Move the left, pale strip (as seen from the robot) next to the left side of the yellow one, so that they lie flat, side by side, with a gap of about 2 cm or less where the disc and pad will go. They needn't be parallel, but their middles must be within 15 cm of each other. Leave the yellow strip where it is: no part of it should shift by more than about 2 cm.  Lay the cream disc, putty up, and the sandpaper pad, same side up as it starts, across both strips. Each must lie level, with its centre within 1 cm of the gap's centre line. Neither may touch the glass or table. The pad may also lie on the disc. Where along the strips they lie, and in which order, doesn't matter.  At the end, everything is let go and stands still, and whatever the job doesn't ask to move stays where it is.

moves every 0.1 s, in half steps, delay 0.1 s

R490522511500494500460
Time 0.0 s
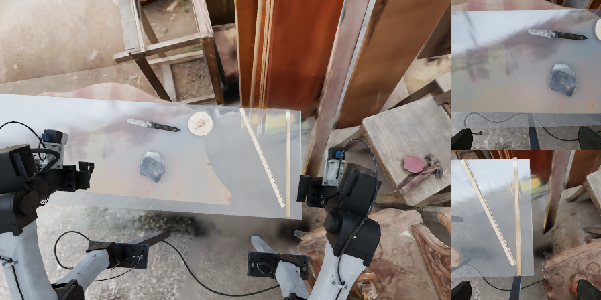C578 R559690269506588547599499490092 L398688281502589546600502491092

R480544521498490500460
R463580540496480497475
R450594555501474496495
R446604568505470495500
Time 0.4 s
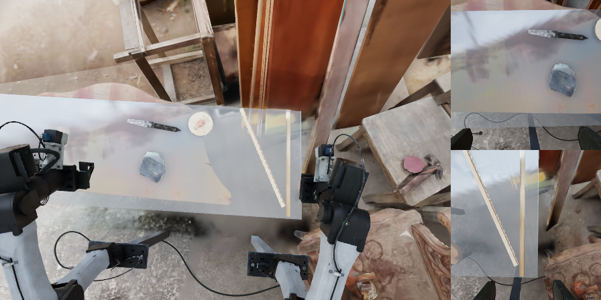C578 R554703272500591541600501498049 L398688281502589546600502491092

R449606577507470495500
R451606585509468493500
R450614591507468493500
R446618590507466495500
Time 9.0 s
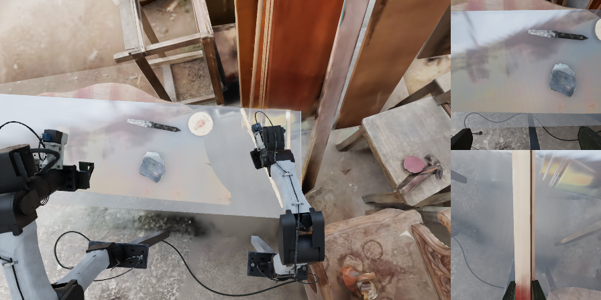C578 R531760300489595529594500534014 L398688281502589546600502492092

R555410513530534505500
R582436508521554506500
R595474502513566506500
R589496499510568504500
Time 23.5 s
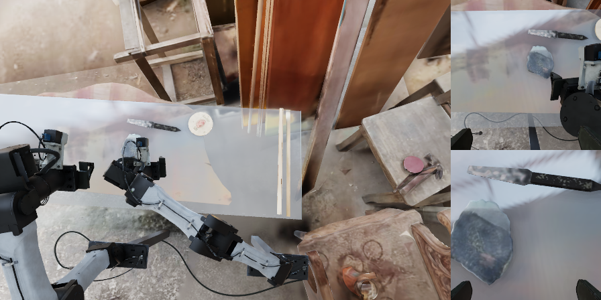C578 R429749295493579561600510499091 L398689281502589546600502492092

R500514498
R519504509501494496500
R539494523499488494500
R578478545499474492500
R600438569502464498500
R616404594505458507500
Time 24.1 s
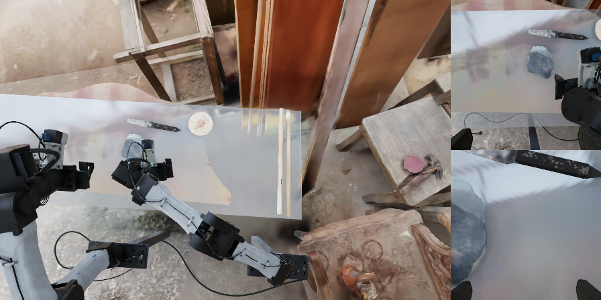C578 R441758296498583555600498507091 L398689281502589546600502492092

R611394604510452514500
R605418590510444512500
R601452574507438505500
R586480567506440503500
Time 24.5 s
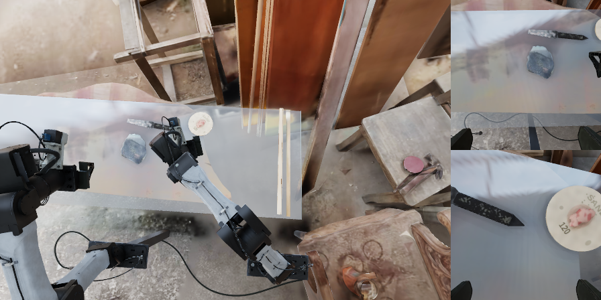C578 R465748312489583554597499522091 L398689281502589546600502492092

R576490567505444505500
R545494558509456508500
R520500548511466510500
R499508532509474510500
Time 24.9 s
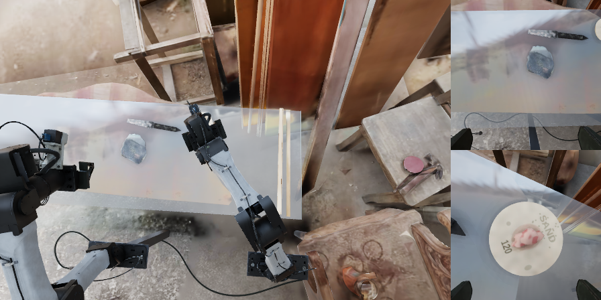C578 R479750322482584552593497536091 L398689281502589546600502492092

R490518523505480509500
R488520514503484509500
R490516511501488508500
R492504511503490509500
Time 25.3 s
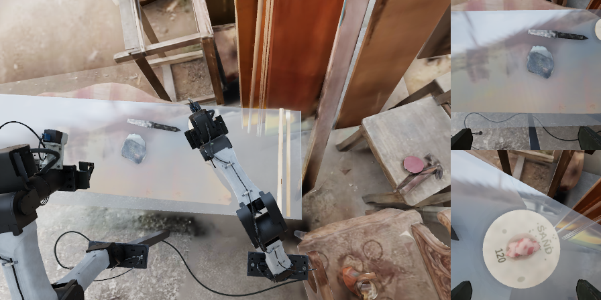C578 R478752324479584551591497542091 L398689281502589546600502492092

R494500511505492509500
R496500512505494509500
R496500510503494509500
R497502508503494509500
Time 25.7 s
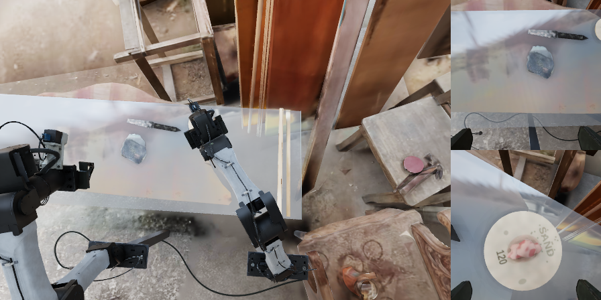C578 R478752324478583551591497542091 L398689281502589546600502492092

R497502508501494508500
R497502508501494508500
R497502508501494508500
R497502508501494508500
R499502508501494508500
R499502508503494507500
R497504506501496504500
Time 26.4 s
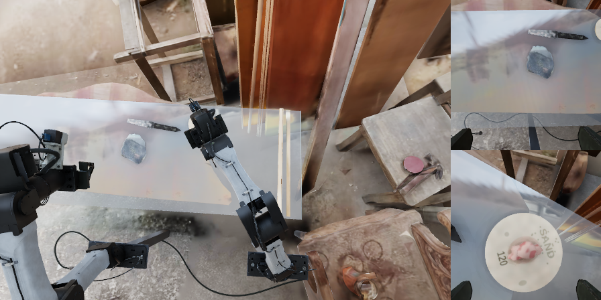C578 R478752325476582551590500543091 L398689281502589546600502492092

R496506501
R496506499
R496506499
R496504499
R498504500
R498504500
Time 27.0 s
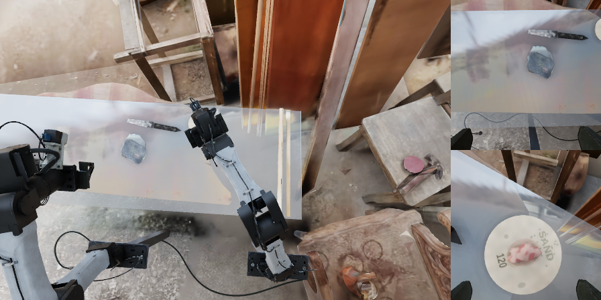C578 R478752325475582551590500544091 L398689281502589546600502492092

R498506500
R498506500
R500506500
R500506500
R500506500
R501526496496498497500
R501544492491500494500
R504556490489500494500
R504556488489500494500
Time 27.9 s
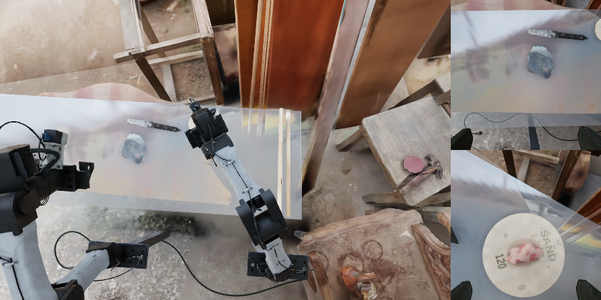C578 R478757324476584549590500544091 L398689281502589546600502492092

R504542490490500496500
R503532492492500497500
R503530492494500497500
R501528492494500497500
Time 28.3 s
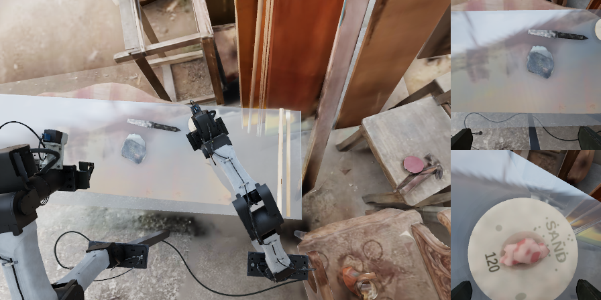C578 R478761324478586546590500544091 L398689281502589546600502492092

R501526494494500497500
R501524496
R500522500496500497500
R497520506
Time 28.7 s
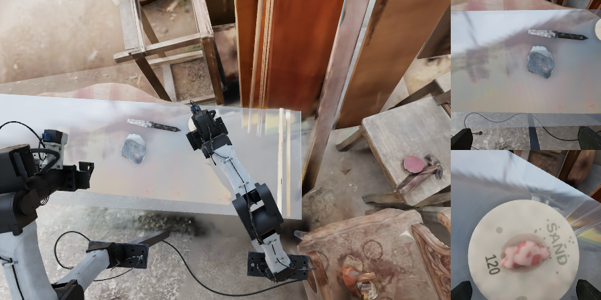C578 R478761324477586546590500544091 L398689281502589546600502492092

R494518509498500498500
R494516511
R497514508498500498500
R497510508
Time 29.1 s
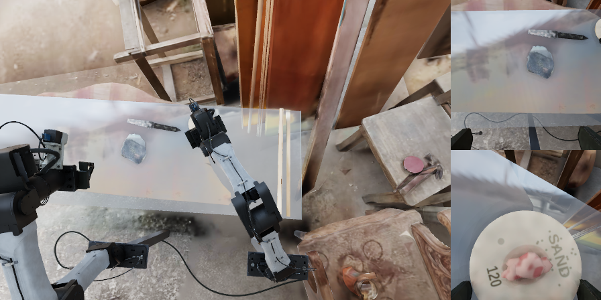C578 R476762327476585547590501544091 L398689281502589546600502492092

R500510502
R500510500
R503510496
R503510496
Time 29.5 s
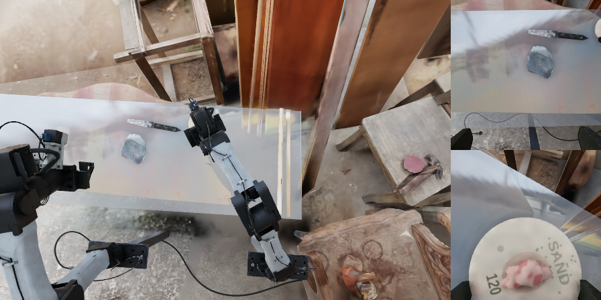C578 R476762327476584548590501544091 L398689281502589546600502492092

R503510496
R503510494
R503510492
R505510493
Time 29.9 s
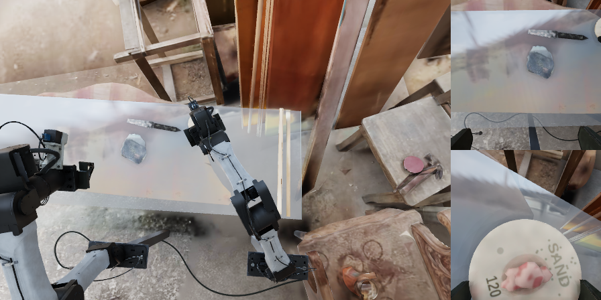C578 R476762328476585548590501544091 L398689281502589546600502492092

R503510492
R503510492
R503510492
R505510493
R505510493
R505510493
R505510493
R505510493
R503510492
R503510492
R503508494
R500508498498500498495
R498508500498500498495
R498508500498500498494
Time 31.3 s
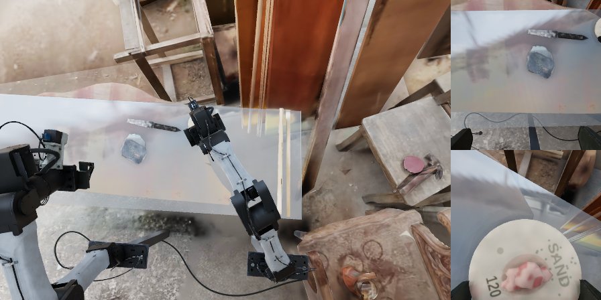C578 R475762328476585547590501544090 L398689281502589546600502492092

R500508498498502498507
R501510496
R503510496
R503510496
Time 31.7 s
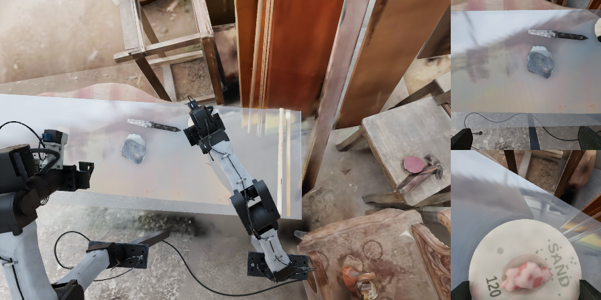C578 R475762328476585547590501544090 L398689281502589546600502492092

R505510497
R503510496
R505510497
R503510496
R505510497
R502488500502502500500
R502464502506502503500
R501426506513502506500
R501390508521502510500
R547370498523510510500
R593350489525518510500
R636354488527524511500
R658366498529530509500
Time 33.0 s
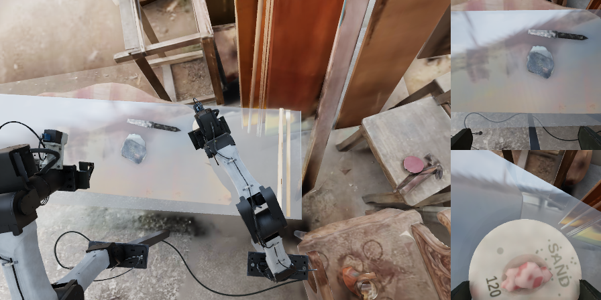C578 R487753323478585548592501539090 L398689281502589546600502492092

R661400494527530507500
R652424491526526504500
R646438490528524505500
R645440494530524505500
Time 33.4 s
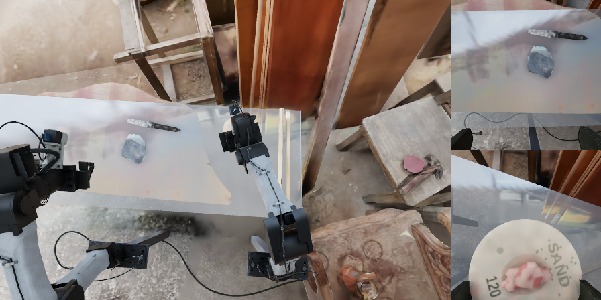C578 R515750316489586550597500523090 L398689281502589546600502492092

R647440496532522505500
R646438500534522504500
R632446500534518504500
R619452502534516502500
